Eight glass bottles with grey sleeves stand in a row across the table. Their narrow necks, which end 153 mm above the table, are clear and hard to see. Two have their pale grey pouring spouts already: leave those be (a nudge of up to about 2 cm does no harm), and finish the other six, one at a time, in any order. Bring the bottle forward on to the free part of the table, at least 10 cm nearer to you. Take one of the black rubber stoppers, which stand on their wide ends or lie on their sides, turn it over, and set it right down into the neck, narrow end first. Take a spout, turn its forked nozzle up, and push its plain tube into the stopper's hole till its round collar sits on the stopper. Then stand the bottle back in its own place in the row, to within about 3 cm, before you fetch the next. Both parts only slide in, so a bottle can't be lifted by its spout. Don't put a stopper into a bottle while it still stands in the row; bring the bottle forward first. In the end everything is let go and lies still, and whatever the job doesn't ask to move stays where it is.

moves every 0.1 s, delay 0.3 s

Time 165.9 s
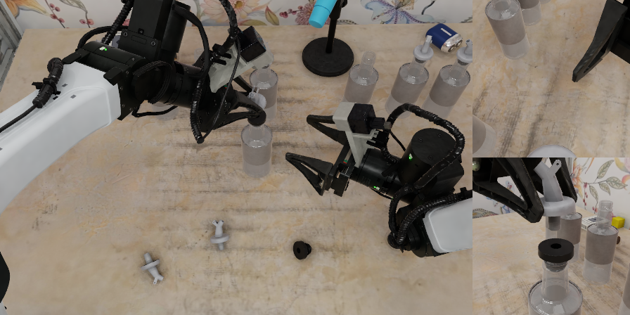C558 R518639345413501549549500587074 L502629353577560522525503403032

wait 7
L500503501
L500504501
L500508501498500501490
L499514501497500502490
L499519501496500502490
L500525501494499503490
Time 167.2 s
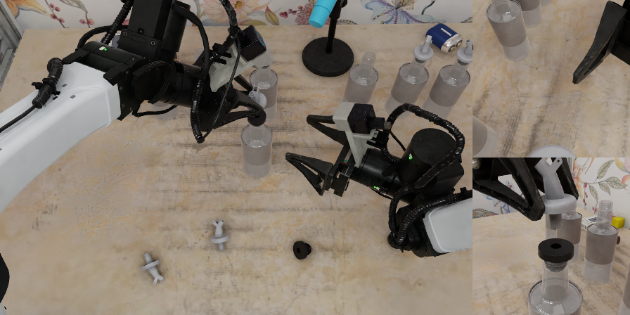C558 R518639345413501549549500587074 L502628354577559522525504403032

L500529501493499503490
L499532501492499503490
L499529500493499503490
L499527500493499503490
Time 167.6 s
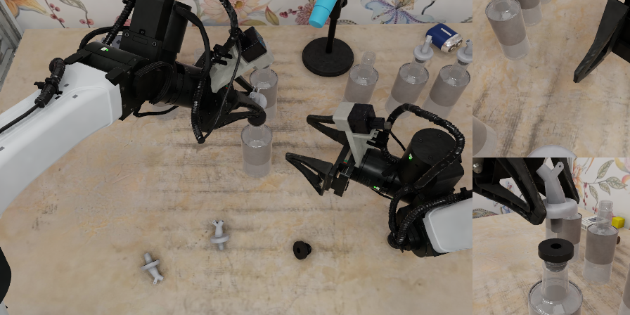C558 R518639345413501549549500587074 L502630354577560521524503403032

L498523499494499503490
L498522499494499503490
L498522498494499503490
L498522498494499503490
